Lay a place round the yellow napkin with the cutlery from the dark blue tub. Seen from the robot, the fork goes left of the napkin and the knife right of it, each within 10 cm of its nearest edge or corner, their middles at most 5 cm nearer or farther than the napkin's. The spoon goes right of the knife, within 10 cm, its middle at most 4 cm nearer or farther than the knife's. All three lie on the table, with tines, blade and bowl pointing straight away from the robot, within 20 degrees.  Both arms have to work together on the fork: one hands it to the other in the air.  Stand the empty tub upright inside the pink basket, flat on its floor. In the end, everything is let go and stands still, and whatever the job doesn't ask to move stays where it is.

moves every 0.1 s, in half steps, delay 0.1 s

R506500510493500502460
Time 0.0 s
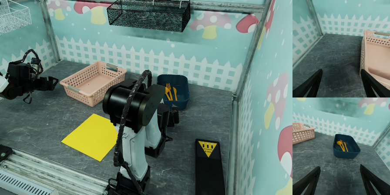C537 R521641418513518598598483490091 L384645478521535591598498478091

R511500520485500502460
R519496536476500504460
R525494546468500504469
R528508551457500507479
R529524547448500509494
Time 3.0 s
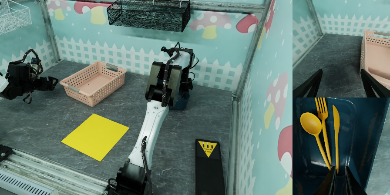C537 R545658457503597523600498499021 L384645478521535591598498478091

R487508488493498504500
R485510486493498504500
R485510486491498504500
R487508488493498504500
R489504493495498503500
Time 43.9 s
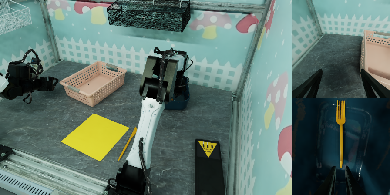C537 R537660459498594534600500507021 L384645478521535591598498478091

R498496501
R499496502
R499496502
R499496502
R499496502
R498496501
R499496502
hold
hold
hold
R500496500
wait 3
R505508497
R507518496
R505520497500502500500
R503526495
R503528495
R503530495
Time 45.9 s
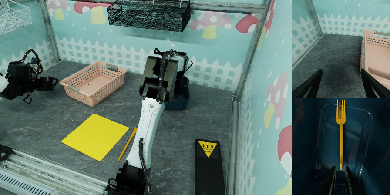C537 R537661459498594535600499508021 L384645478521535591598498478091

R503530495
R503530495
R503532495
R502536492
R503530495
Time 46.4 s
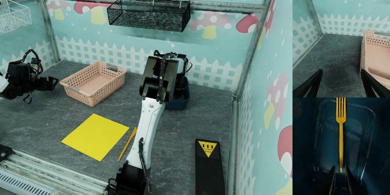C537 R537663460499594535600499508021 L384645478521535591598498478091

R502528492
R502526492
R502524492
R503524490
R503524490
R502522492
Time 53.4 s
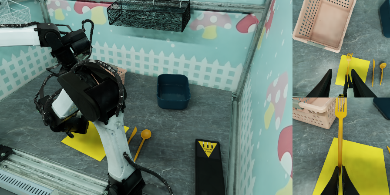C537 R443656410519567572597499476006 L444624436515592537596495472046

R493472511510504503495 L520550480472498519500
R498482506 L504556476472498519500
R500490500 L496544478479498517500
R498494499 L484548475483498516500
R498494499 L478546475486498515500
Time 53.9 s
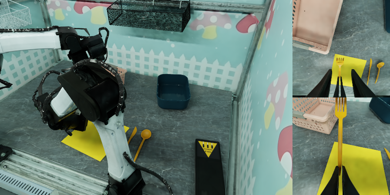C537 R443654412521564574596500473006 L451631435512596526596495472046

R496494501 L475546477488496513500
R496494501 L475546479491496512500
R496494501 L478540482493496511500
R498496499 L480532482494498509500
R498496499 L482524483494498507500
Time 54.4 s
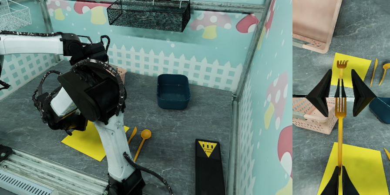C537 R442653412520564574596500473006 L450638434509597523596497473046

L482522483494498507500
L480520480494498507500
L480518480496498507500
L480512480496500507500
L482506483496500507500
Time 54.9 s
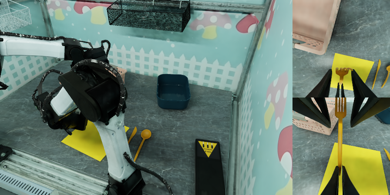C537 R442653412520564574596501473006 L450643433509597522596497473046

L481500485496500507500
L479500484496498507500
L479500484496498507500
L479500484496498507500
L479498486496500507500
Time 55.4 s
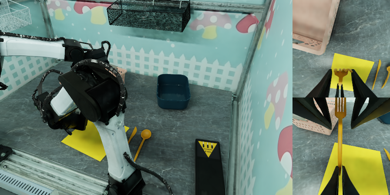C537 R442653412520564574596501473006 L450643433509597522596497473046

L481496487496500507500
L486494492
L491496495
L496496499
hold
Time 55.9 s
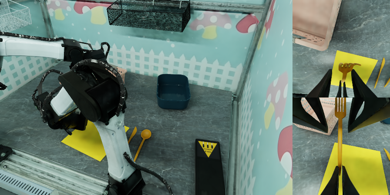C537 R442653412520564574596501473006 L447643431506598520596500473046

hold
L504498501
L504498501
L504498501
L504498501
L504498501
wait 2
L508502502501500498481
L514506502501500498481
L514506502500500500487
L512508503
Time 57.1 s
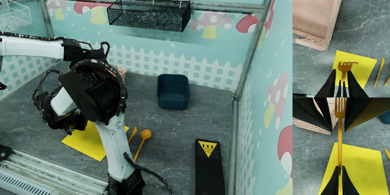C537 R442653412520564574596501474006 L448642431507598520596499473026

L506514502
L500522500
L498522499
L498522499
L498522499498500506475
L500520500499500504475
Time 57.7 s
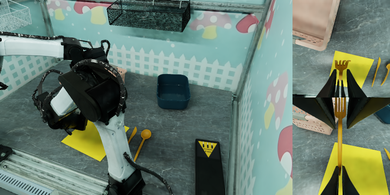C537 R442653412520564574596501473006 L449642431507598521596499473008

L500512500499500502492
L504508501501498498494
L504508501501498498494
L504506501501498498494
L504506501
L504506501
R499498502502500501525 L504506501
R497496503502500501525 L504504501
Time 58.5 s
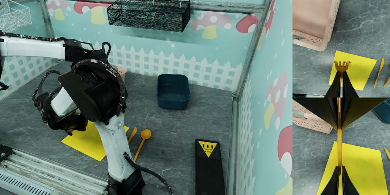C537 R442653412520565573597500474012 L449643431506598520596500474007

R499494504502500499518
L496494501
L492492500
L492494500
R500480475 L492494500
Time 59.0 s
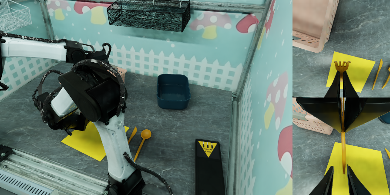C537 R442653412519564574597501474030 L450644431507598521597498475007

R498462452 L492494500
R500464454 L492494500
R532468459 L477496494493504504494
R566482464496506499500 L461498490488506505494
R589488455492504498500 L447500482482506506494
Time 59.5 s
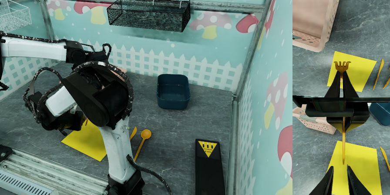C537 R442645405516563576597503477030 L448646430505598519596500473007

R602496465491502495500 L434494476476506506494
R605504478489500495500 L426488476472504503494
R601512486487498494500 L420488472470504504494
R565518488486494496500 L442490476477504502494
R555518504486490498500 L445492473475506502494
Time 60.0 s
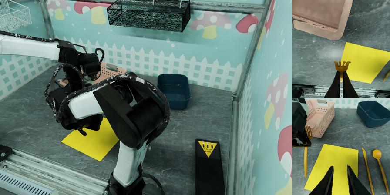C537 R462640401519563575596504473030 L434647426499600504596503471007

R557518517485488500500 L440496469472506503494
R573518528485488500500 L424498465468506504494
R544514520487486501500 L441494474474504503494
R532514527489482503511 L441500472474506503494
R534516534488480505511 L438508467472506503494
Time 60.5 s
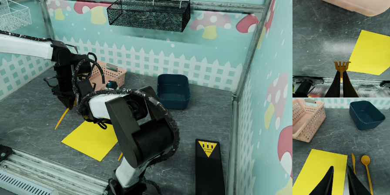C537 R474640406519566572596501474035 L424648423494599490595502468007

R554512546490484506505 L423516463469506506494
R534510534492482506500 L442506470474504503494
R525506538494478507500 L459520476479504501494
R529502545494478509500 L468536479482504499494
R545498558495482509500 L464556478484502500494
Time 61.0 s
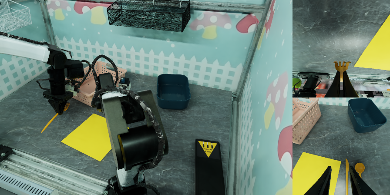C537 R488641412517571568597500475040 L412654418488597477594503465007

R526494550498482508500 L478542488488500497494
R521492553500480508500 L495540495493500494494
R531492556499480510500 L508538500496500493494
R549492563499482510500 L506548500495498495494
R534492551502484509500 L503542497495498497494
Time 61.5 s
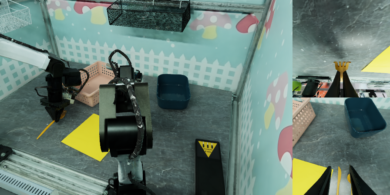C537 R500641421515574565597501476040 L409662417488596474593502464007

R528492551502480509500 L503534497494498498494
R533492554499480510500 L502526499495496497494
R549490563499482510500 L502526499494496498494
R537496547497484510500 L499522496494496500494
R531504539495482509500 L497516495494498500494
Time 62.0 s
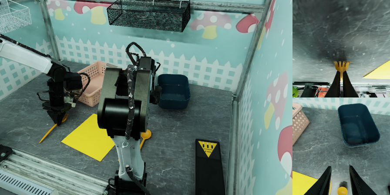C537 R512638431512574566598502479040 L410666417489596475593501463007

R535508540493482511500 L496510493494498500494
R553508549493484511500 L496508493494496500494
R538508535495486511500 L494508492494496500494
R535512532495484511500 L494508492494496500494
R537516533494482513500 L495506495494498500494
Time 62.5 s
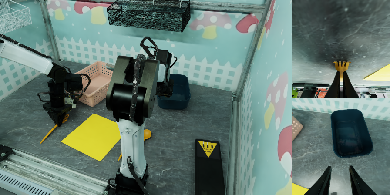C537 R522637438509577564599503483040 L410667417490596474593500464006

R555516544494484513500 L495506495
R539518531494486513500 L495506495
R536522528494486513500 L495506495497500503517
R538524529494484513500 L495506495497500503517
R556526538494484515500 L495504497497500503513
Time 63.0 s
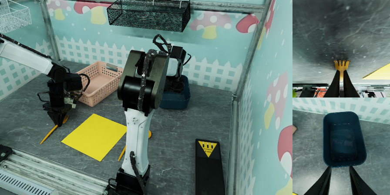C537 R534638446506579562599504486040 L411667417492596472594497465022

R543526524494488513500 L492506498
R540532521494486515500 L490506499
R534534519494486515500 L490506499
R542534528496486515500 L490506499500502506500
R540536519496488515500 L490506499500502506500
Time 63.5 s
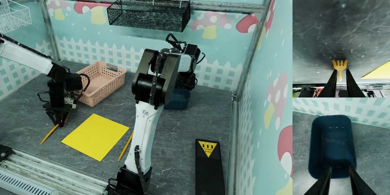C537 R547641453503580560599504489040 L411667417492596472594497465022

R530534512494488515500 L490506499500502506500
R518530509496488515500 L490506499
R510526509496488515500 L490506499
R507528504498490516500 L490506499
R505528503498490516500 L490506499
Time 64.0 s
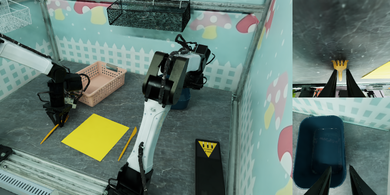C537 R554643456502582558599505491040 L411667417492596472594497465022

R504528501498492514500 L490506499
R505526503498492514500 L490506499
R505526503498492514500 L490506499
R505524505500492515500 L490506499
R500524500500494515500 L490506499
